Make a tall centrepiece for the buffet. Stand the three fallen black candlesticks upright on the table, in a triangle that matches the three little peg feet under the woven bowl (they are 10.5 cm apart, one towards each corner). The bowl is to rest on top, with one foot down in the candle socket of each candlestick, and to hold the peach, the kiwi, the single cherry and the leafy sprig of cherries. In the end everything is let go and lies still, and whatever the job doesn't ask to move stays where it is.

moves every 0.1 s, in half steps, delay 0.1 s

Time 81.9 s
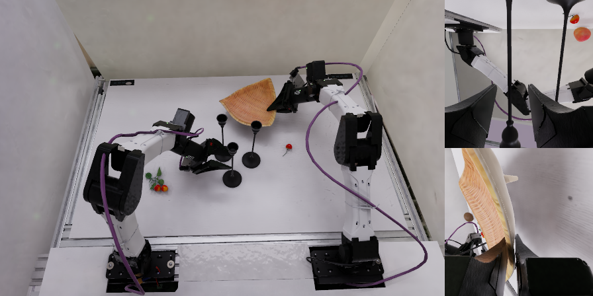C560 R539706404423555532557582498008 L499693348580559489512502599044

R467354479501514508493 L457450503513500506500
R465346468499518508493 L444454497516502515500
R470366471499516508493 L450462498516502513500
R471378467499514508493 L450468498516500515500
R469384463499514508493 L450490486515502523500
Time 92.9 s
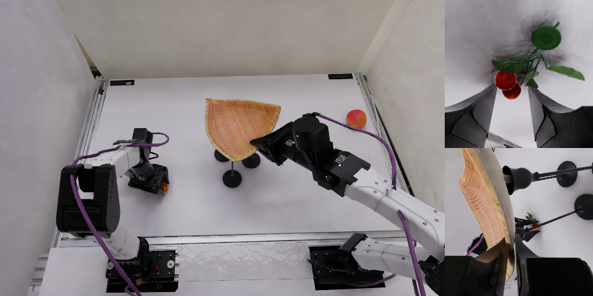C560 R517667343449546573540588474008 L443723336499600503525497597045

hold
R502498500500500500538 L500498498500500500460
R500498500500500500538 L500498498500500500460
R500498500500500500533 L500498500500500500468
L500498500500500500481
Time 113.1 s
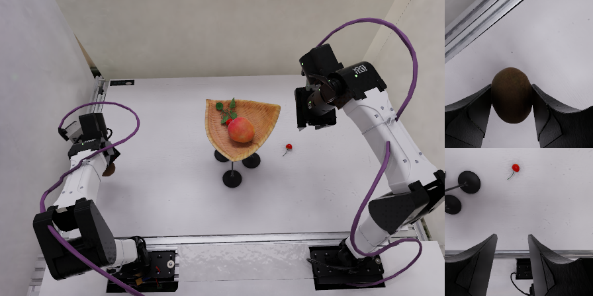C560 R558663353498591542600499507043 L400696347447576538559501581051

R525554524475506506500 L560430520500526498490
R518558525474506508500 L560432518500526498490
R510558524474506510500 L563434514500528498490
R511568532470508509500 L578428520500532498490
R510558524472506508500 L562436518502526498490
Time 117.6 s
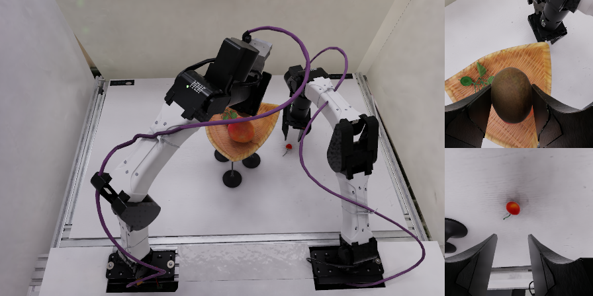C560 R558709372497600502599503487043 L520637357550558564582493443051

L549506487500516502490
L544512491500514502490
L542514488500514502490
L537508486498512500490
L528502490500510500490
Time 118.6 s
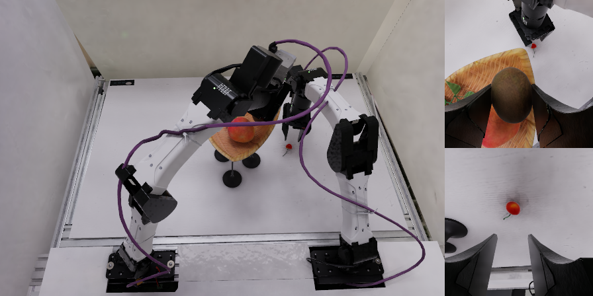C560 R558709372497600502599503487043 L527645358551563559578496438051

L517500493
L515498492
L513490492
L512484490501504496490
L512482490501504496490
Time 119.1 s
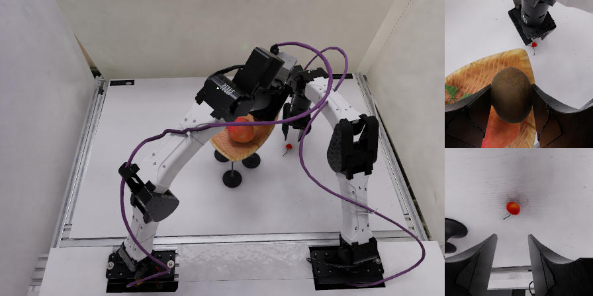C560 R558709372497600502599503487043 L528647358550564558578496438051

L510482489501504496490
L508484487
L504492488
L501494492
L500494498
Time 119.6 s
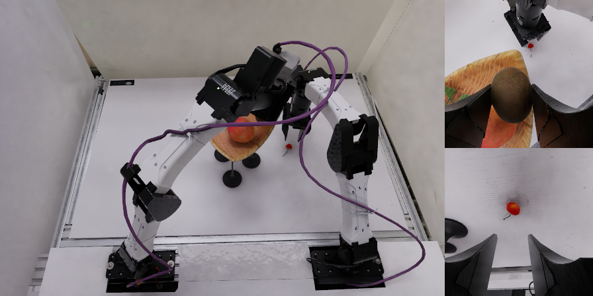C560 R558709373497600502599503487043 L529645357552564557577495436051

L498494500
hold
hold
L500504502
hold
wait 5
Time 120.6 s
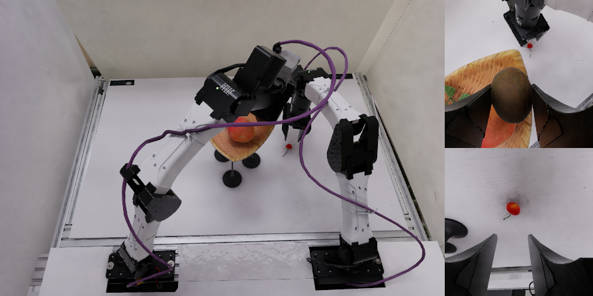C560 R558709373497600502599503487043 L529645357552563557577495436051

hold
L500496502
L500494502
L500494502
L500494502
R502504500502508500500 L496492499505500495490
R504510501502516500500 L493490495507500493490
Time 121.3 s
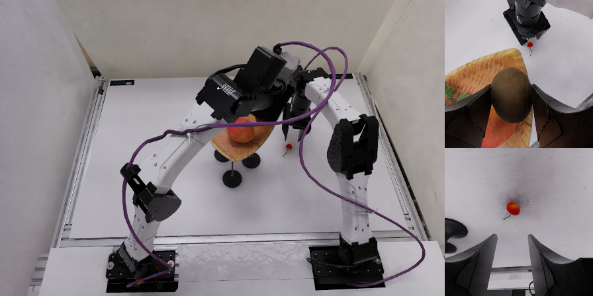C560 R558709373497600502599503487043 L529646357552564557577495436051

R502530498502522502500 L491498493507500495490
R497542495502524502500 L491486493509500491490
R494558497502518500500 L496484497510498489490
R497566504502512500500 L498494500509500491490
R496554512504506501500 L502500502507500491490
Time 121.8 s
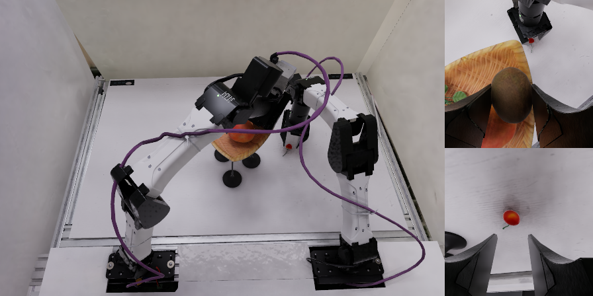C560 R558718370498600500597502477043 L528652355552564557577495436051

R498544514506504501500 L502504502507500493490
R498534510 L502494500507500493522
R502528502 L500486500505498495522
R502520498 L498480500505500495521
R502518498 L498478498505500495500
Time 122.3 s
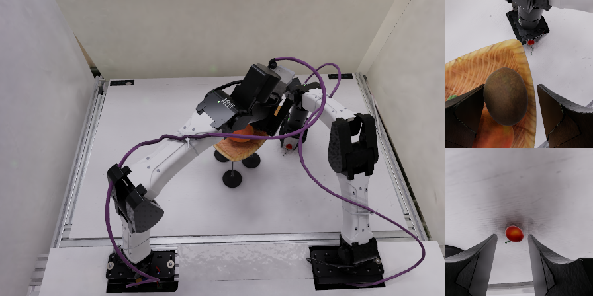C560 R557722372497600505597504477043 L528655356553563558577495436071

R503516496 L496480497
R503516494 L496480497
R501516492 L495482495
R501516492 L496486497
R501514494 L498492498
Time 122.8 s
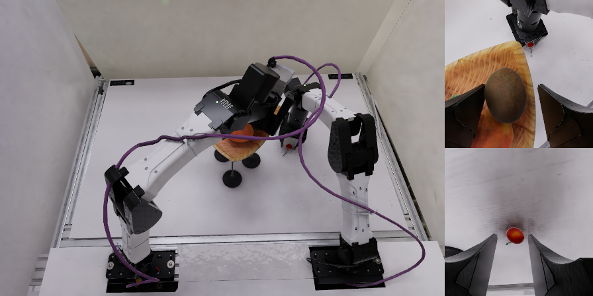C560 R557722372497600504597504476043 L528652356554560559576494436071

R502510498 L486494486497498504500
R500508498 L472494473495496507500
R500506500 L462472460495496505500
L452450448497498504500
L459456455
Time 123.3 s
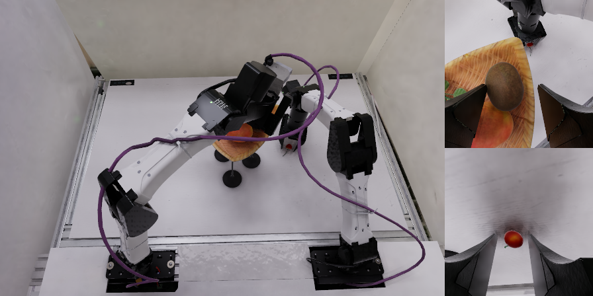C560 R557724371498600503597503476043 L524646351555559559576494436071

L441468466495492505500
L425484478493488509500
L413494486490484511500
L400502494488480510517
L390512503486478510517
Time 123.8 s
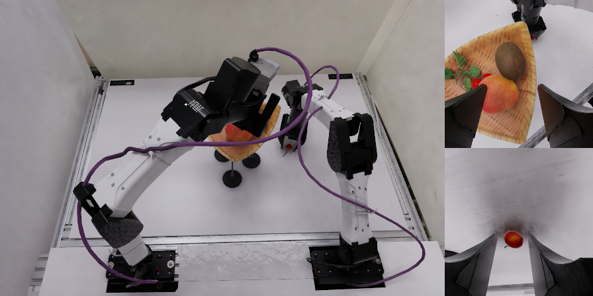C560 R557724371498600503597503476043 L514639347553558562579493439075

L396524504484478512513
L400536506484478512500
L404542505482478509500
L406546505482478509500
L407544512485476506500
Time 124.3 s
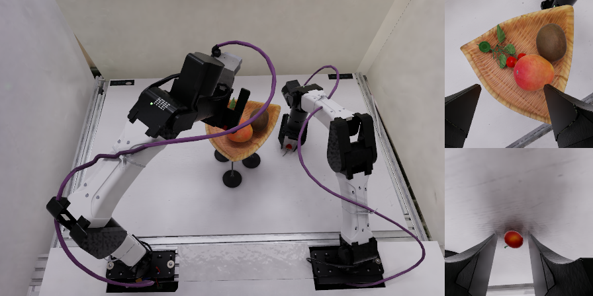C560 R557724371498600503597503476043 L493641351540563567588493454087

L411544514488474502500
L421544516488476500500
L426544519490476498500
L432544522490478496500
L430550521490478496500
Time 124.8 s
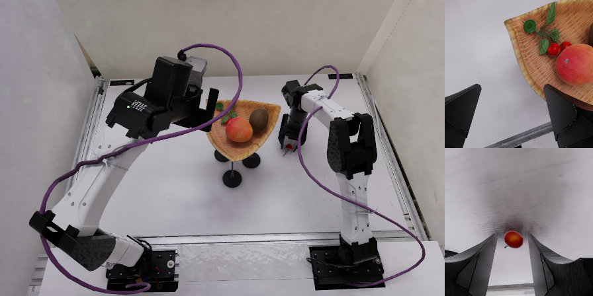C560 R557724371498600503597503476043 L476648353527567569595492470087

L428554521490478496500
L430554521493478495500
L432554522495478495500
L433554524497480495500
L435552528496480497500
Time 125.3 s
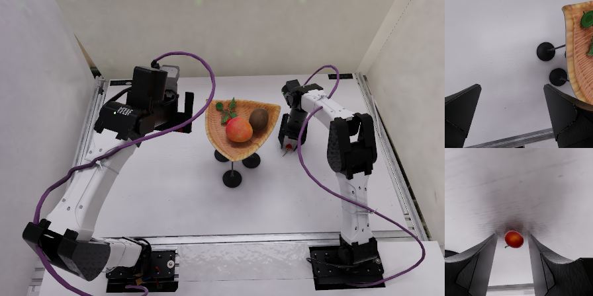C560 R557724372498600503597503476043 L461658357516569570599491486087

L434554530496482497500
L455540525498488498500
L454544523498490500500
L450544522500490500500
L442548523498490500500
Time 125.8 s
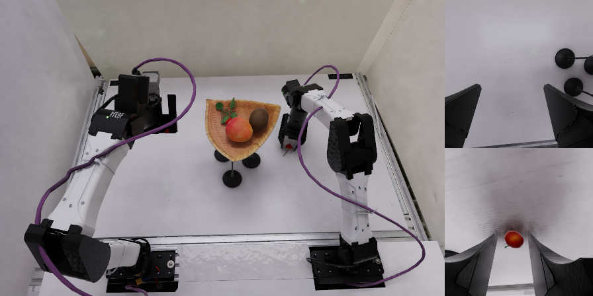C560 R557724372498600503597503476043 L451665360510570571599490497087

L448542520498492500500
L456534519500494502500
L467530517
L468532513500498502500
L470528511
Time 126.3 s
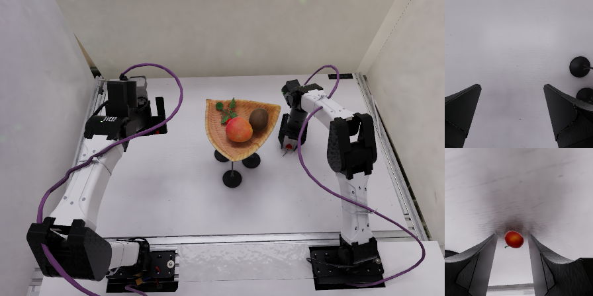C560 R557724372498600503597503476043 L442670363504569572599490504087

L474526510498498502500
L480520509
L487518508
L485518508498502502500
L485518506
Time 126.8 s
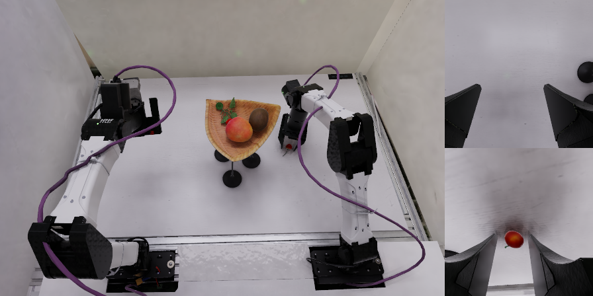C560 R557724372498600503597503476043 L437672364502568573599490507087

L481516505496500501500
L483516505
L489514504
L495516503
L499516504496504499500
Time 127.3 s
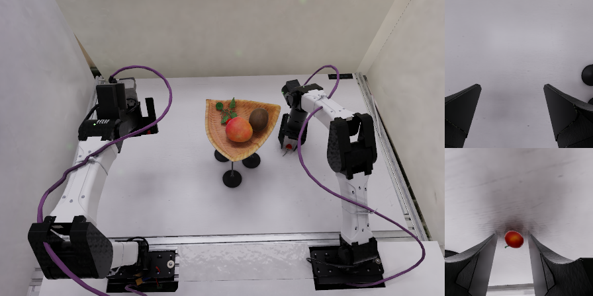C560 R557724372498600503597503476043 L435672364500568573599491508087

L499516504
L499516504
L500516502
L500516502
L500516502
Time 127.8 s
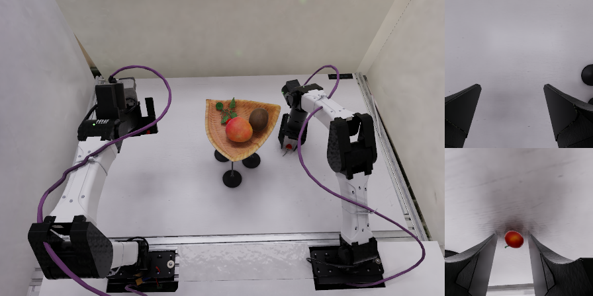C560 R557724372498600503597503476043 L435672364502568574599490507087

L500514502
L500508500
hold
hold
hold
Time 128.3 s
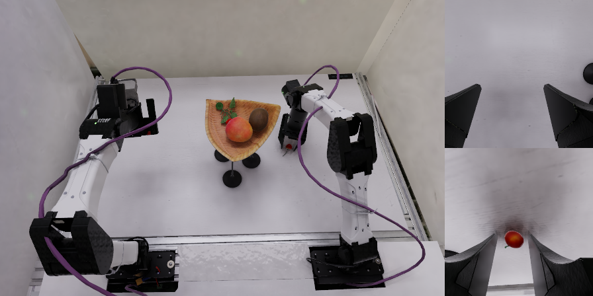C560 R557724372498600503597503476043 L435674365502569572599490507087

R500500500500500500460
R500500500500500500460
R500500500500500500471
R500500500500500500478
R500500500500500500478
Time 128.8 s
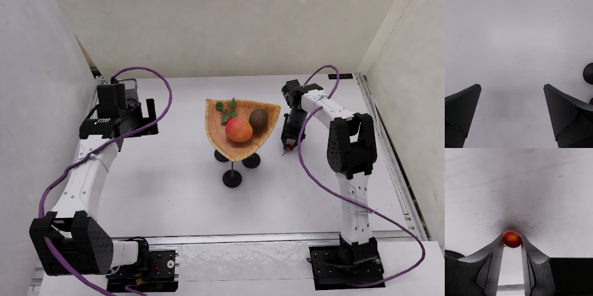C560 R557724372498600503597503476022 L435674365502569572599490507087

R500500500500500500478
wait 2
R499460504504500503490
R499420508508500503490
R507382497508498501490
R517358484506496499490
R528348452
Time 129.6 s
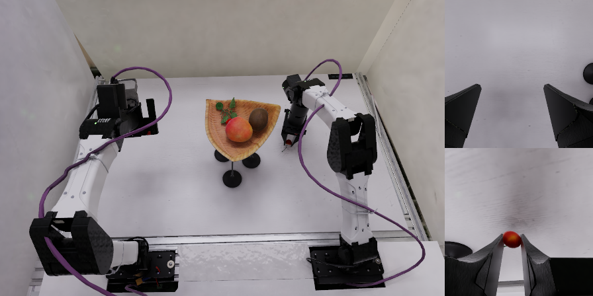C560 R557713373497600505597504476022 L435674365502569572599490507087

R538344429501494496490
R530344414506492501490
R519348408508488503490
R501358407513488508490
R484364408517488511490
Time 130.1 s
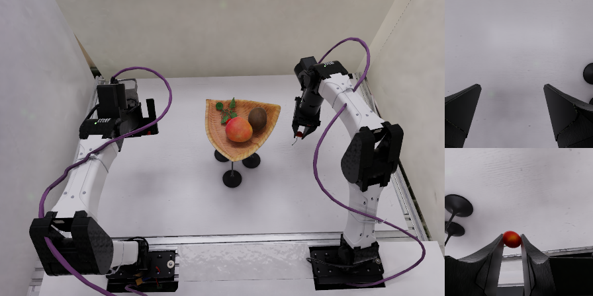C560 R561685362495599513598507480022 L435674365502569572599490507087

R467374412522488516490
R447380415525486520490
R424378427530486527490
R412376440533490532490
R399382450533492534490
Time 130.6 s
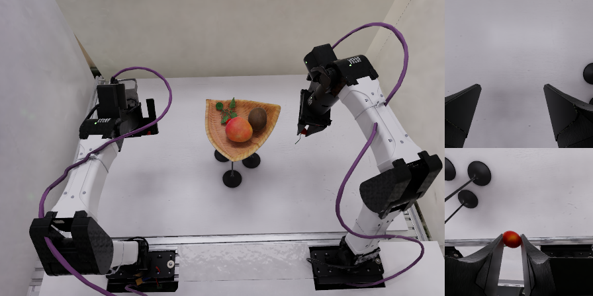C560 R552666350485595528598519490022 L435674365502569572599490507087

R389382456533494538490
R393402461525498534490
R400422468519500531490
R414442478514502525490
R416448479510504524490
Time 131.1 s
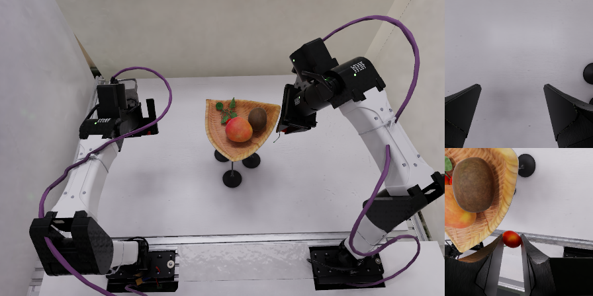C560 R532651342468586539594535499022 L435674365502569572599490507087

R414448478510504524490
R414454478507504521490
R435472488504504515490
R446492497500506510490
R455508501497508506490
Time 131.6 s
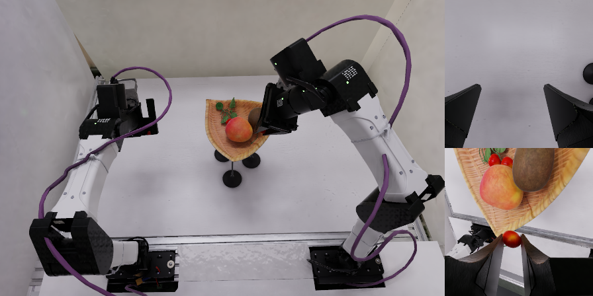C560 R520645338459582540590544501022 L435674365502569572599490507087

R455512503497508504490
R453510503497506504490
R461504506499506504490
R474502508
R485506508502504502490
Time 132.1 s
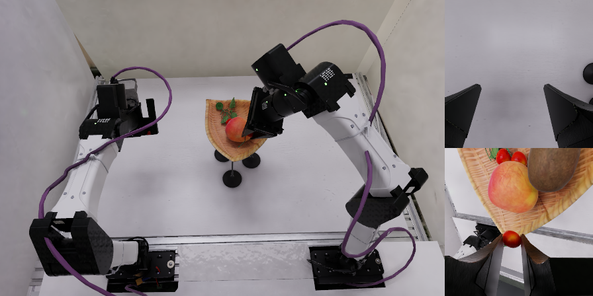C560 R512648337460584538590544497022 L435674365502569572599490507087

R489508508502502500490
R488514512500502498490
R486518512
R486518512500502498490
R491510509
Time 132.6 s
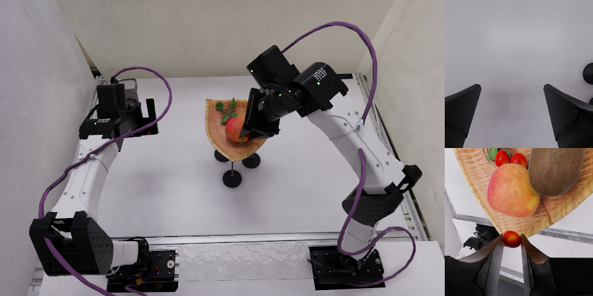C560 R512651338462585536590543495022 L435674365502569572599490507087

R491502507
R491502507
R491502507
R491502507
R491502507
R493502507
R493502505
R497502504
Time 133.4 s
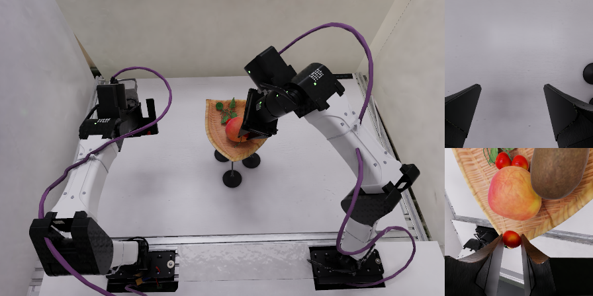C560 R511651339462585537590543495022 L435674365502569572599490507087

hold
hold
R502496498
R502496498
R502496498
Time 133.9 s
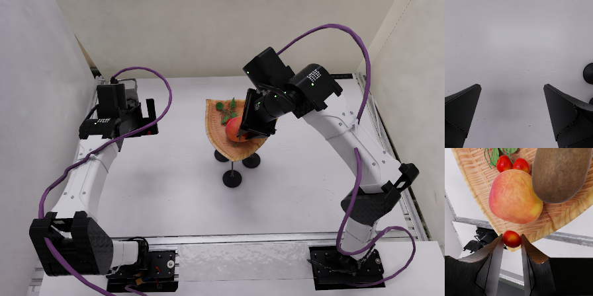C560 R510652339462585537590543495022 L435674365502569572599490507087

R502496498
R502496498
R502496498
R502496498
R502496498
R502496498
R502496498
R502496498
R502496498
R502496498
R502496498
R504498490
R504500485503500505490
R505514483
R502524486
R492524497505500505490
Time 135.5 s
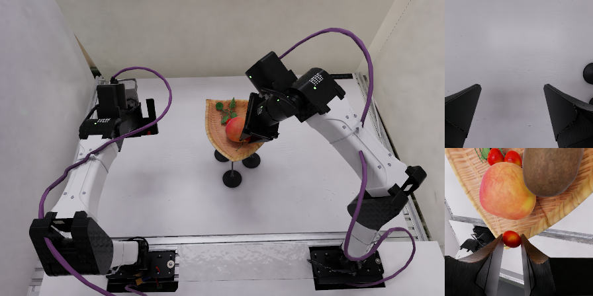C560 R513654336462585537591542495022 L435674365502569572599490507087

R485530508505500505490
R484524510505500505516
R487516508505500505516
R489500506505500505515
R491494505505500505500
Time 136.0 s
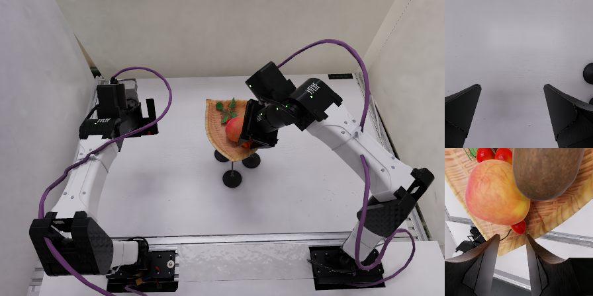C560 R512658337462585537590543495037 L435674365502569572599490507087

R493496503503500505500
R493496503
R494498501
hold
R498504498
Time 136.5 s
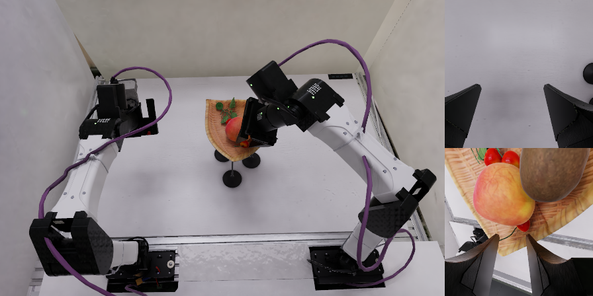C560 R511657337460583539589545496037 L435674365502569572599490507087

R510482489
R519458483
R530442476498502498500
R536434475497502495500
R560462491493510493500
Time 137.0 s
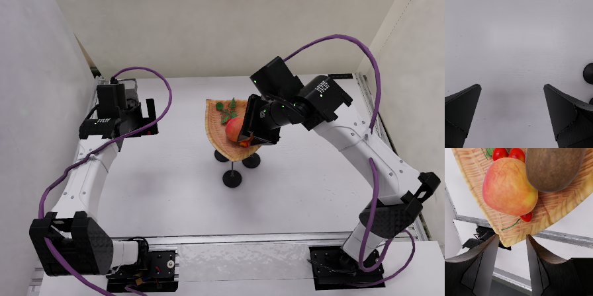C560 R513647335457580542588548498037 L435674365502569572599490507087

R584490507488518488500
R598516522486526486500
R584514519490522488500
R577510522493520495540
R576508530496522497540
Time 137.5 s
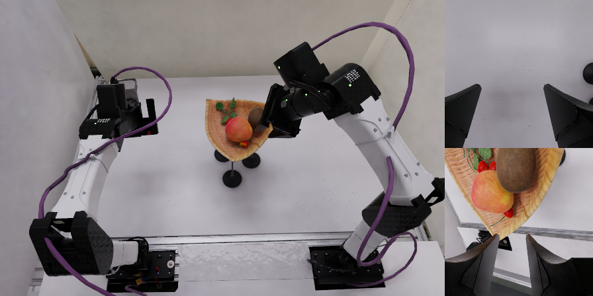C560 R525646338465583543588545486048 L435674365502569572599490507087

R582510545498526500539
R587510552498528500512
R583508550500526502508
R582506545500526502500
R582506545500526500500
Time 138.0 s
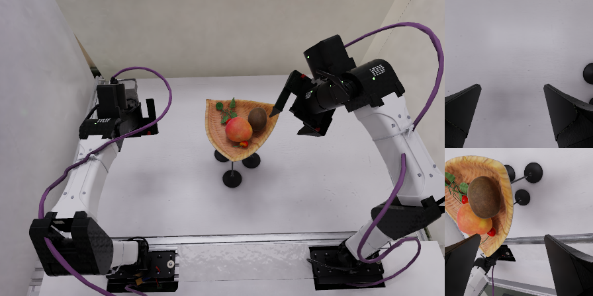C560 R543648348476584549583544465087 L435674365502569572599490507087

R581502549500524500500
R579504551498524500500
R559504540498516500500
R559504538496518499500
R565506539494520499500
